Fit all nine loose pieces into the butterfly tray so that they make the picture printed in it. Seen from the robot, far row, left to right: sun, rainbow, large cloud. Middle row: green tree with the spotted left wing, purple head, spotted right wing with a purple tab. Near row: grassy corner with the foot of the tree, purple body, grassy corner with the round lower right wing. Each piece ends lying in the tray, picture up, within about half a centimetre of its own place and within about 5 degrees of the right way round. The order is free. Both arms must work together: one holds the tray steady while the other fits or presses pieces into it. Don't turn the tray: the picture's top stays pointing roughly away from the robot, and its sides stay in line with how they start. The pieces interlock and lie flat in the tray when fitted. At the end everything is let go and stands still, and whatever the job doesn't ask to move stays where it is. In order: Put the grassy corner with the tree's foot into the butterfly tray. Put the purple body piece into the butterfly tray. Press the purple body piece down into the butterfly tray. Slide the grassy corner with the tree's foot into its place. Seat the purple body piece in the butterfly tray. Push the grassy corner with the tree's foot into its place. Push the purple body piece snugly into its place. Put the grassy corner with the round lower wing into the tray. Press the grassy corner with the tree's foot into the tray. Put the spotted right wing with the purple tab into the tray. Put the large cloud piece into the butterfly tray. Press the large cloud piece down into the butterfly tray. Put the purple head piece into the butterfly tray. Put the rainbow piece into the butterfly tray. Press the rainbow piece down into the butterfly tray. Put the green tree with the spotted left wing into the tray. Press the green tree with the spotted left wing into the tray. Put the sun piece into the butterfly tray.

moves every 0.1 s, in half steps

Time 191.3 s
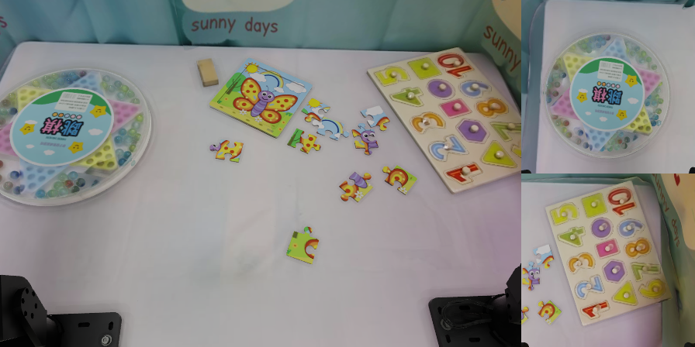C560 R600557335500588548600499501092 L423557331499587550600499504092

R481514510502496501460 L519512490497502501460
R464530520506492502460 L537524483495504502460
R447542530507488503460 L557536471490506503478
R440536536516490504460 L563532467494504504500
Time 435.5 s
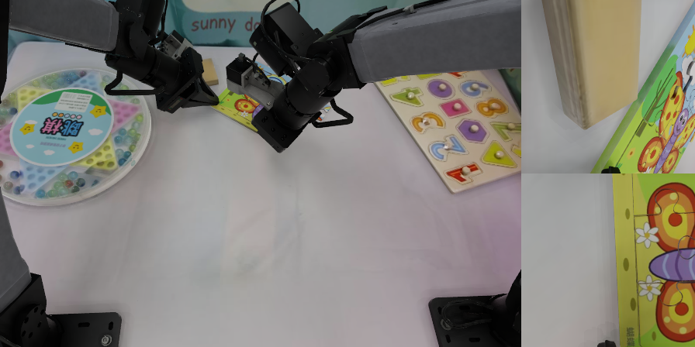C560 R509628340471593521561501579000 L487631363565574517572433516000

R493490508507506503500 L494508498496496505500
R495490507506504502500 L493508497496496505500
R498492506 L493508497496496505500
R498492504 L493508497496496505500
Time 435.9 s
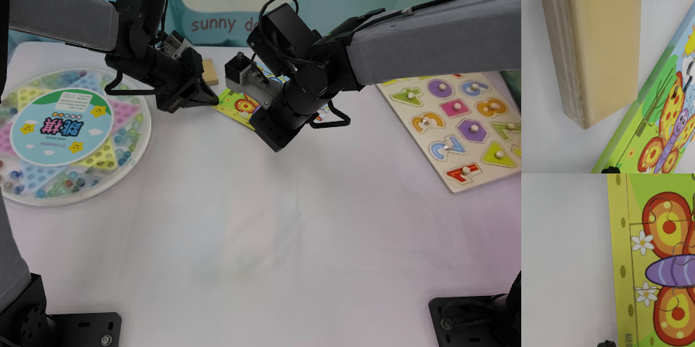C560 R508628341470592524562499578000 L487631363565574517572433516000

R500494500 L493508497496496505500
R500496500 L493508497496496505500
L493508497496496505500
L493508497496496505500
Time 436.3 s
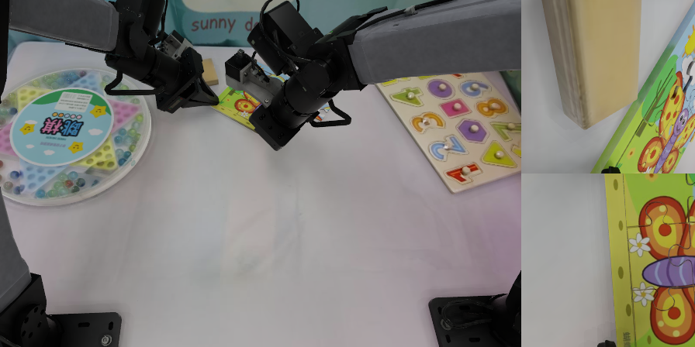C560 R508627341470592525563499578000 L487631363565574517572433516000

L493508497496496505500
L493508497496496505500
R501508498 L493508497496496505500
R502512496496500498500 L493508497496496505500
R502518496 L493508497496496505500
R502516496 L493508497496496505500
R502522496495500496500 L493508497496496505500
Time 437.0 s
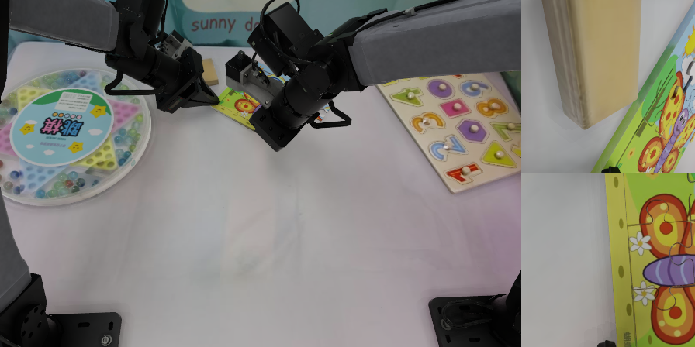C560 R509628341470592525563499578000 L487631363565574517572433516000

R504526495493500495500 L493508497496496505500
R502526494493500495500 L493508497496496505500
R502526494493500495500 L494508498496496505500
R502526494493500495500 L494508498496496505500
R504526495493500495500 L493508497496496505500
R502526494493500495500 L493508497496496505500
R502526494493500495500 L493508497496496505500
R502522496495500496500 L493508497496496505500
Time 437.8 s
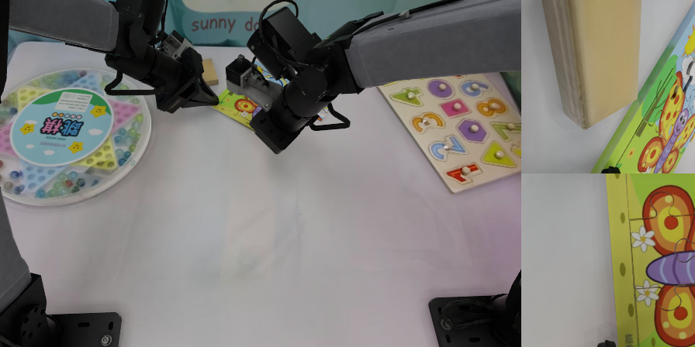C560 R509630341472593524563499578000 L487631363565574517572433516000

R501512498 L493508497496496505500
L493508497496496505500
L493508497496496505500
L493508497496496505500
L493508497496496505500
L493508497496496505500
L493508497496496505500
R502498505 L493508497496496505500
R507498509500502500500 L493508497496496505500
R510498513 L493508497496496505500
R514500514500504500500 L493508497496496505500
R514500512 L494508498496496505500
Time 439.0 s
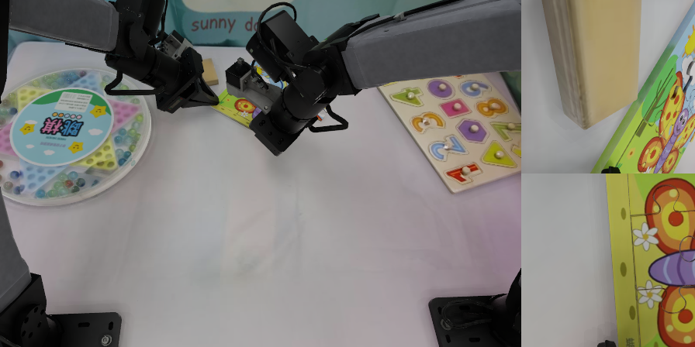C560 R509631341472593523563500578000 L487631363565574517572433516000

R515500515 L493508497496496505500
R513500512 L493508497496496505500
R511500509 L493508497496496505500
R510500508 L493508497496496505500
R510500508 L493508497496496505500
R511500509 L493508497496496505500
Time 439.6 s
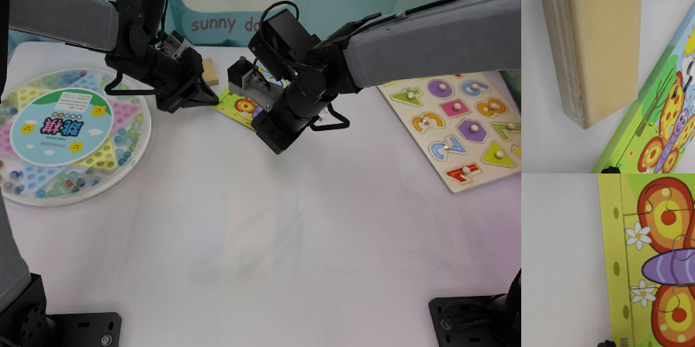C560 R510631341472593523563500577000 L487631363565574517572433516000

R510500508 L493508497496496505500
R508500507 L493508497496496505500
R507500505 L493508497496496505500
R505500504 L493508497496496505500
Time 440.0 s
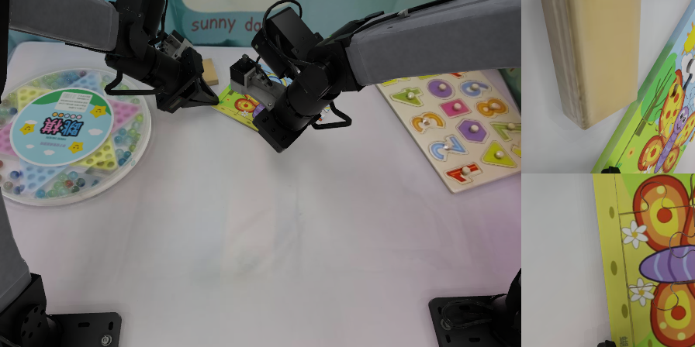C560 R510631342471593522564501577000 L487631363565574517572433516000

R505500504 L493508497496496505500
R504500502 L493508497496496505500
L493510497496496505500
L493508495496496505500
L495508496496496505500
R497482501504502502500 L493508497496496505500
R492464503507502505500 L493510497496496505500
R490450504510502508500 L493508497496496505500
R489438506513502510500 L493508497496496505500
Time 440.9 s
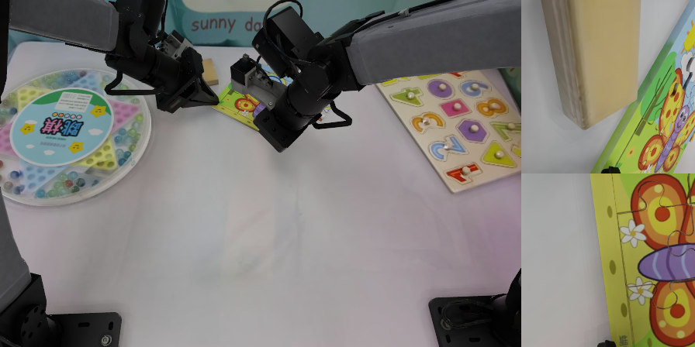C560 R511630342472593523564500577000 L487631363565574517572433516000

R501424513511498509540 L493510497496496505500
R514416519508496507540 L493508497496496505500
R537428526504492506534 L493508497496496505500
R554444531502490505511 L493508497496496505500
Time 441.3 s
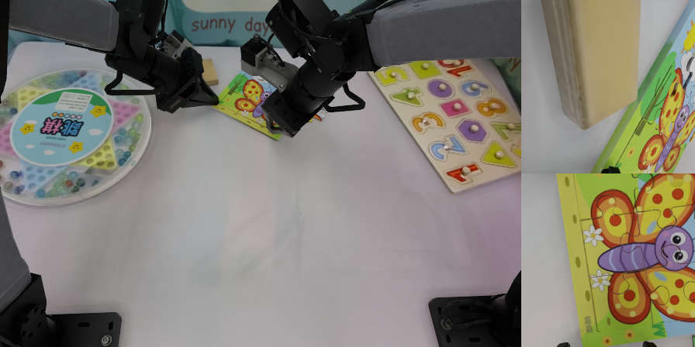C560 R516624348473593527565497576047 L487631363565574517572433516000

R560458527500486504506 L493508497496496505500
R557466523498482506500 L493508497496496505500
R553468519497480507500 L493508497496496505500
R545468516497478507500 L493508497496496505500
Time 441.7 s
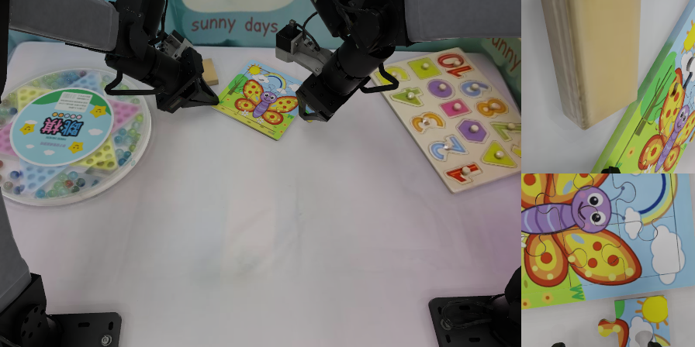C560 R531624354476594524564496577050 L487631363565574517572433516000

R522464509498480510500 L493510497496496505500
R507476505500480511500 L493508497496496505500
R498488499500482511500 L493508497496496505500
R498498499498484510500 L493508497496496505500
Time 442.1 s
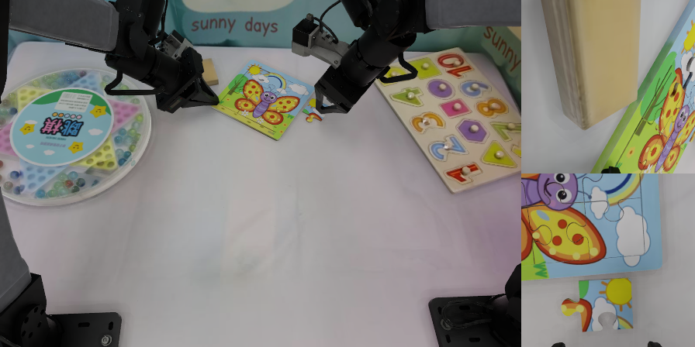C560 R537623357476594523560496580050 L487631363565574517572433516000

R501502498498486510500 L493508497496496505500
R491510494496488509500 L493508497496496505500
R483516489496488509500 L493508497496496505500
R477522486494490510500 L493510497496496505500
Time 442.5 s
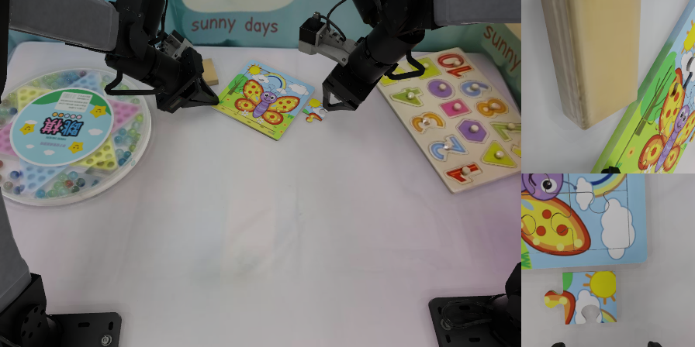C560 R539623359475594523558495582050 L487631363565574517572433516000

R477526486494492510500 L493508497496496505500
R479530487495492511500 L493508495496496505500
R479530487495494511500 L493508495496496505500
R479524487496494509500 L493508497496496505500
